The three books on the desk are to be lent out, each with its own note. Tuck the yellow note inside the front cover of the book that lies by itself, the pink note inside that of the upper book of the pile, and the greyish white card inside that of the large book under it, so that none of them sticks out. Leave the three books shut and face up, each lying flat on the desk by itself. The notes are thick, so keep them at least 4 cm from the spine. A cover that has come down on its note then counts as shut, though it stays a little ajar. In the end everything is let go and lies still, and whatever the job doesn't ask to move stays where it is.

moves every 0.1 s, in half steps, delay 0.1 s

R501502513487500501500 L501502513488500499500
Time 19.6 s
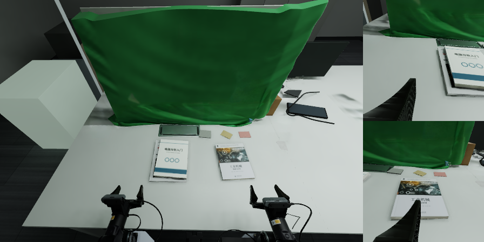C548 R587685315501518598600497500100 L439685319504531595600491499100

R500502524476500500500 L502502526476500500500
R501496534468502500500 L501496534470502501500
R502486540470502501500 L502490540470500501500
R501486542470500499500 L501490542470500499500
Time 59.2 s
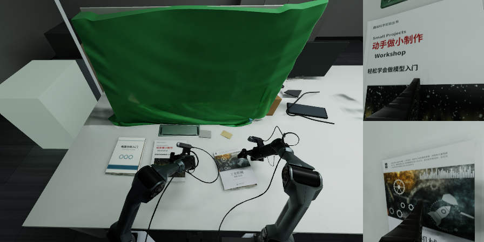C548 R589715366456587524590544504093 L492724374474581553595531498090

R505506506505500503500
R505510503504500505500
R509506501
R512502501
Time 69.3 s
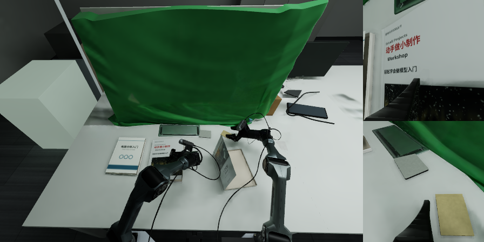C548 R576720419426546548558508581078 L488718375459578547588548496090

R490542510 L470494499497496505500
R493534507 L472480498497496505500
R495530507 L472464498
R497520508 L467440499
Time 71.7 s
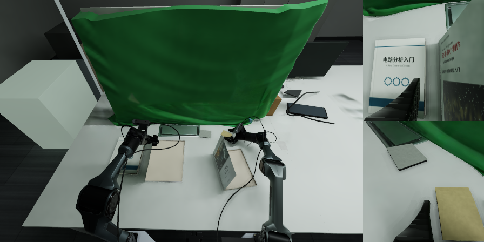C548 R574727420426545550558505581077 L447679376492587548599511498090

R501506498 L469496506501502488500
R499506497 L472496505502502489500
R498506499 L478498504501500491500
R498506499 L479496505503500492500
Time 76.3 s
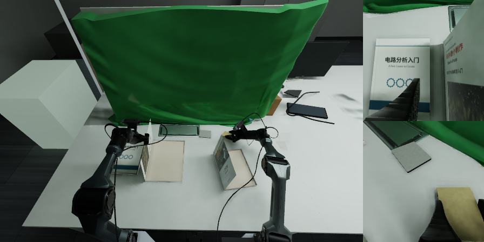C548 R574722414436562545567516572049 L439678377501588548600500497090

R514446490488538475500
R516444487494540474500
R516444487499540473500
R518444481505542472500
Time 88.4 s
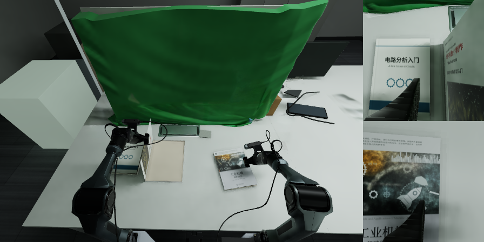C548 R598708362506589544598487514090 L439678377501588548600500497090

R412484583504504505500
R407496587502504504500
R409498588505506503505
R407496589508508503505
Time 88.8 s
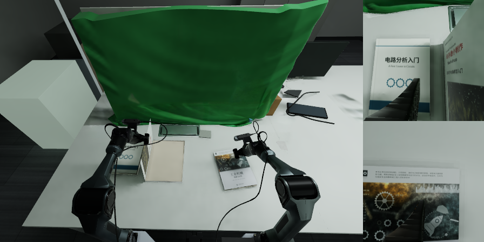C548 R582709375505590544598488514092 L439678377501588548600500497090

R406494591511510502500
R406494591512510503500
R409492590514512505500
R409492590515514506500
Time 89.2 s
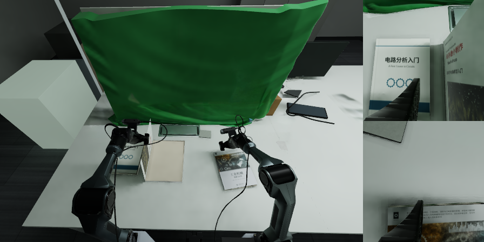C548 R566712390505588547599489510094 L439678377501588548600500497090

R409490590520516506505
R407490589523518509505
R407488589527522511500
R409486590530524513500
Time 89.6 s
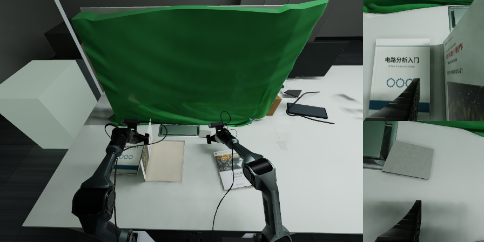C548 R550715405507583555600491501098 L439678377501588548600500497090

R414484587532526517500
R419484583534528518500
R451480554524520514500
R481476528514512507500
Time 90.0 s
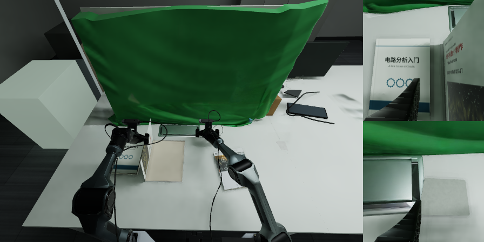C548 R535718417508574566599500488098 L439678377501588548600500497090

R498470511509506504500
R508466510508506503500
R508468510506504502500
R506470509505504503500
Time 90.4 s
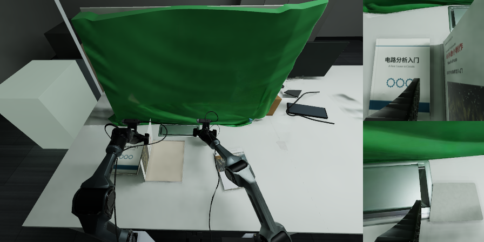C548 R534718418509574567599500486098 L439678377501588548600500497090

R504472508505502503500
R505480506
R505484503
R503490502
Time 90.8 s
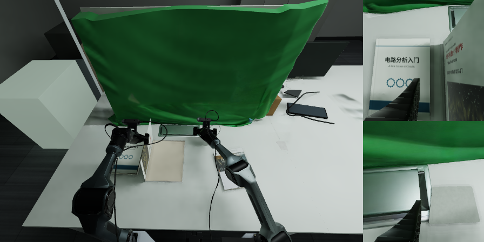C548 R534715419509572568599502486098 L439678377501588548600500497090

hold
hold
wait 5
R501520506
R505536513
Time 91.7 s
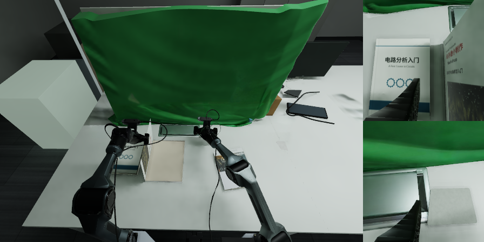C548 R534714419509572569599502485098 L439678377501588548600500497090

R508550517
R509556518499498497500
R506546516
R502534511
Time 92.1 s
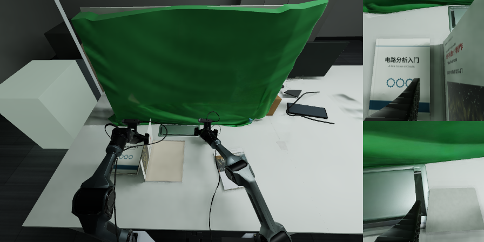C548 R536722421509573568599502485098 L439678377501588548600500497090

R500524507
R498520506
R499520504
R502528501
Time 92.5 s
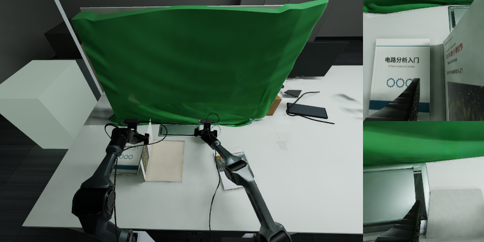C548 R536724422508572569599503486098 L439678377501588548600500497090

R503530499
R503530499
R503528499
R503524499
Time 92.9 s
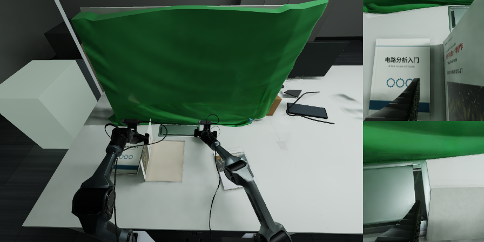C548 R536726422508572569599503486098 L439678377501588548600500497090

R503520499
R503518499
R503518499
R501518498
R502518497
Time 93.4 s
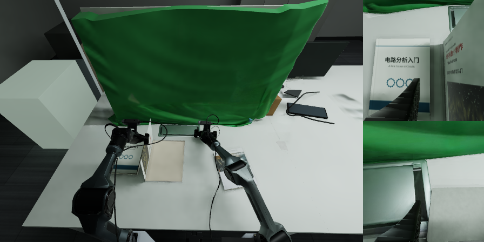C548 R536726422508571570599503486098 L439678377501588548600500497090

R502516497
R502516497
R503516495
R503514495
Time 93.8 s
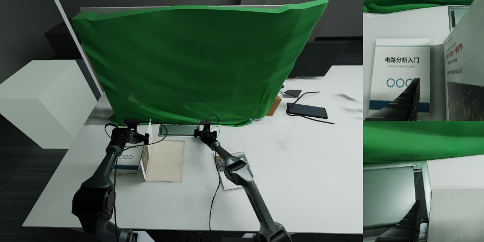C548 R536726423508571570599503486098 L439678377501588548600500497090

R503514495
R503510495497500498494
R501506496497500498494
R503506495497500498488
R503506495497500498488
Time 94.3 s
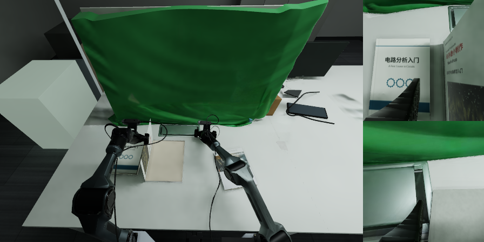C548 R535726423507570571599503486089 L439678377501588548600500497090

R503504495497500501488
R506504495496500499489
R508506496496502499491
R508504496496502499494
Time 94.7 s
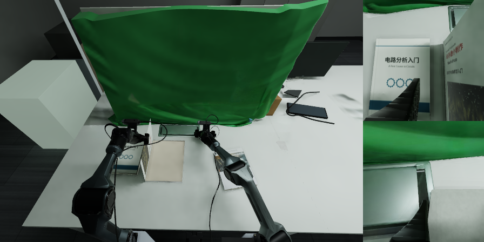C548 R535726423506570571599503488082 L439678377501588548600500497090

R508504496497502501494
R508504496498502499504
R508504496
R507504497
